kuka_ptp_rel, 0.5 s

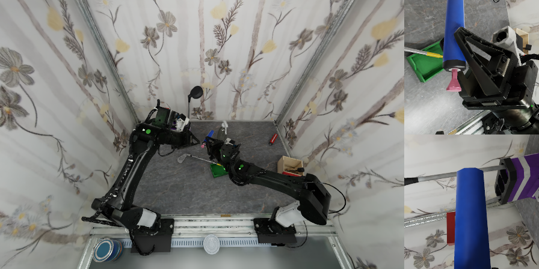R joints 52 87 58 22 22 102, 346 33 285, 86 48 -15, -20 5 -98, 24. L joints -21 84 103 -70 36 -28, 276 98 357, 26 -71 -65, -23 -71 67, 34. Camera -112 73 897, 63 -2 -78, -1 -100 1

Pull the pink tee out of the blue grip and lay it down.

R: PTP_REL {A1 -0.12, A2 1.93, A3 1.29, A4 -3.79, A5 -0.94, A6 -0.59}
R: GRIP(0.0)
L: PTP_REL {A1 0.25, A2 -1.07, A3 -0.73, A4 0.34, A5 0.86, A6 0.38}
L: GRIP(34.0)
